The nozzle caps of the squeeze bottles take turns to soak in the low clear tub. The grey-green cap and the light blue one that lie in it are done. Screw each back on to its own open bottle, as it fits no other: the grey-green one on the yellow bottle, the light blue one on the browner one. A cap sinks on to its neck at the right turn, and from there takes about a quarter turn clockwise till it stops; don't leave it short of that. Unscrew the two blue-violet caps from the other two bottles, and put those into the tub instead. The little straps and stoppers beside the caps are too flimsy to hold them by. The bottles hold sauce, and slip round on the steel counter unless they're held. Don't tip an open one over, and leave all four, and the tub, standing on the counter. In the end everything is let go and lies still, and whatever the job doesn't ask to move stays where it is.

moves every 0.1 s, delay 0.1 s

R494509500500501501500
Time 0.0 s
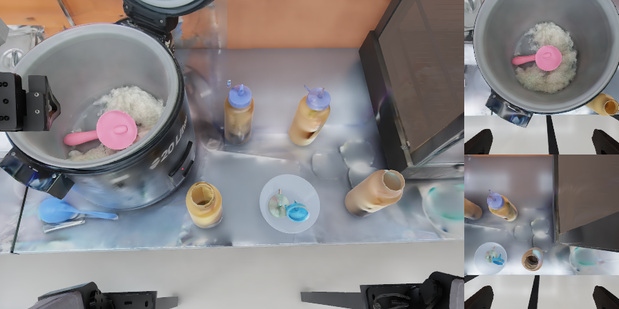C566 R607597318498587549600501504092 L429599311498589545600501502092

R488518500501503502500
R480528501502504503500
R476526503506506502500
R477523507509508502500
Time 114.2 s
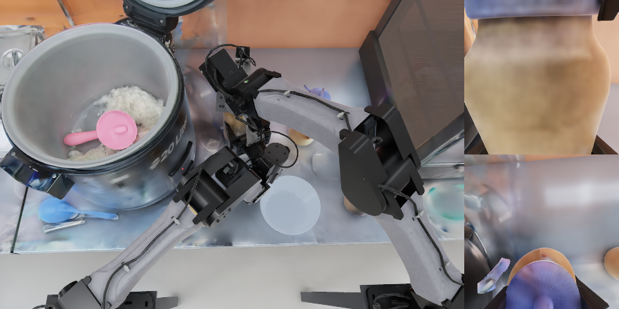C566 R509672365502581559600500497057 L510694364457503590590501543074

R499500499498469500490
R498500498498468500490
R498500497498467500490
R498500496498467500490
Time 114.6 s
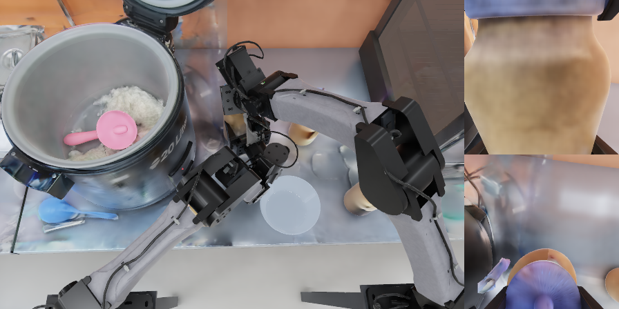C566 R509672365486581556597501524057 L510694364458503591591501542074

R498500494498467500490
R499501492498467500490
R499501491498468499490
R500502490497468499490
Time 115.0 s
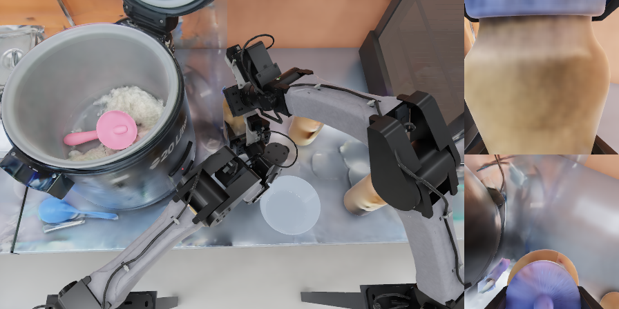C566 R509672366470582549586501551057 L510694364458503591591501542074

R501503489497468499490
R501504489496467499490
R502504489496467499490
R502504489495468499490
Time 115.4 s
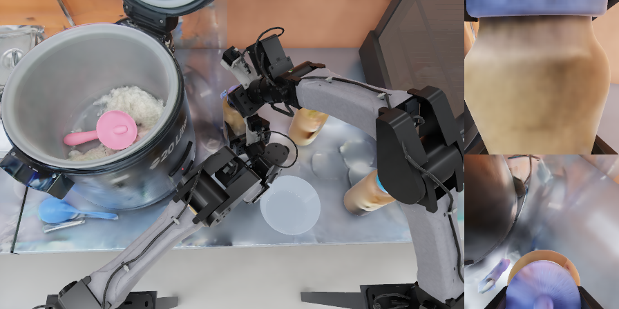C566 R508672365456581538567501574057 L510694364458503591591501542074

R502504488495469499490
R503504487495469498490
R504504487495470498490
R504504487495478499490
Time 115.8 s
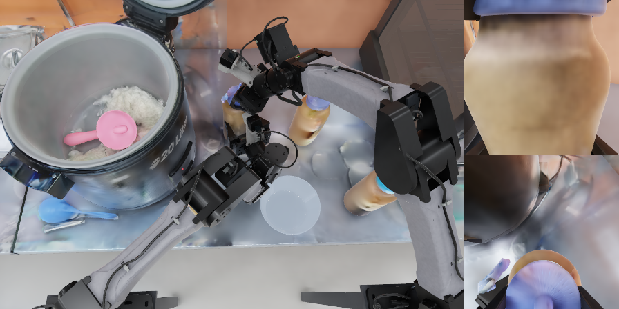C566 R508672365447582523543502590057 L510694364458503591591501542074

R505504487495486499490
R505504488495492499490
R505504489494496499490
R505504490493497499490
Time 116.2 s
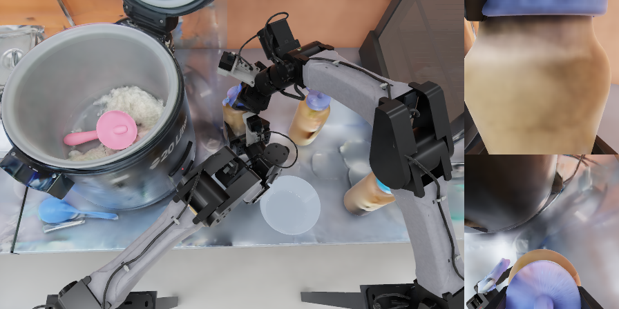C566 R508672364445581517530501595057 L510694364457503590590500543074

R505504490493498499490
R505504491494499499490
R505504491495500498490
R504504492495500498490
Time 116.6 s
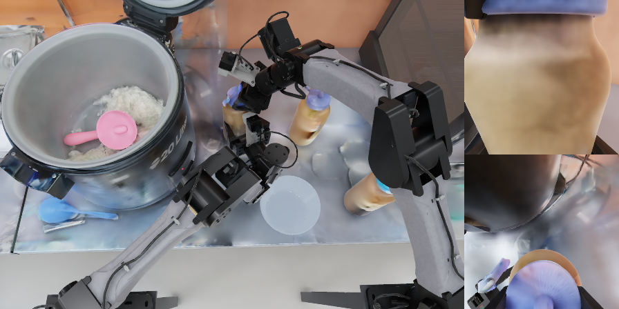C566 R508672364443581515528502596057 L510694364457503590590500543074

R504504492495500498490
R504504493496500498490
R503505493496501499490
R503505494496501499490
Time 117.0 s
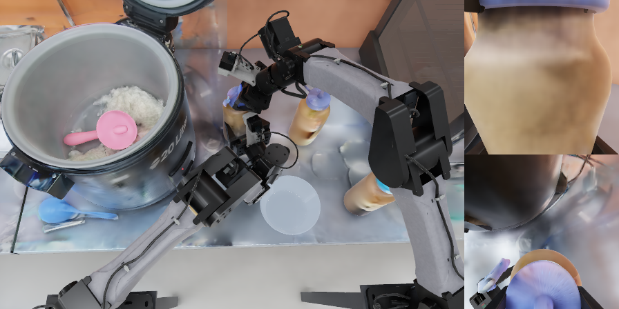C566 R508671364444581514527503596057 L510694364457502590590500543074

R503505494496501499490
R503505494497501499490
R503505494497501498490
R502505494497501498490
R502505494497501499490
R502505494497501499490
R502504495497501499490
R502503495497501499490
R502503495497501499490
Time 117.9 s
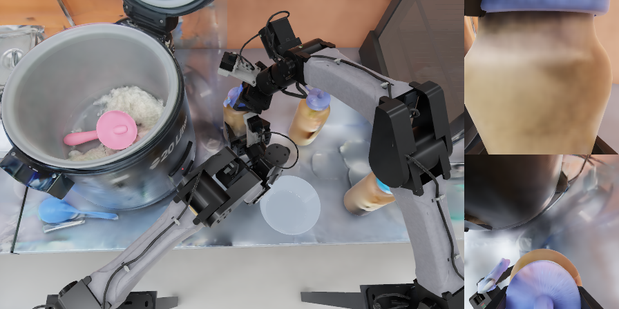C566 R509672364444582513527503596057 L510694363457502590590500543074

R500502497498495499490
R499501499500489500490
R499501499500484500490
R499502499500481500490
R498497499501486501490
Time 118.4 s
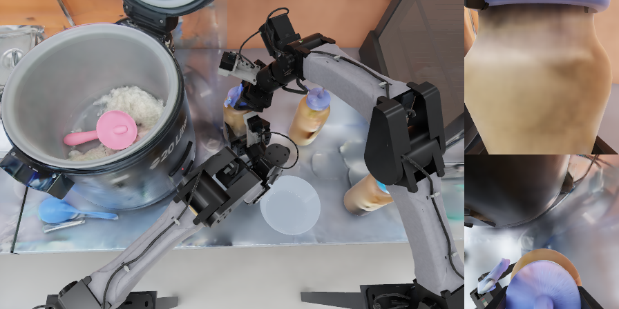C566 R509672364443582508519504598057 L510694363457503590590501543074

R499491498501491501490
R499480498502495504490
R499470499501496506490
R498472499502496506490
